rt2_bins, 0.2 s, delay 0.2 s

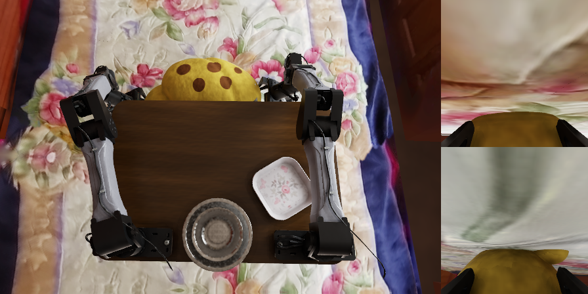R 515 -133 236, 3 60 -80, -100 -3 -6, 92. L 472 315 217, 4 -49 -87, 100 9 -1, 92. Camera 52 1 1187, 27 1 -96, 2 -100 -1

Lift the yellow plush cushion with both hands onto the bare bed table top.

0 130 124 133 128 128 125 0 131 130 134 130 127 129 0
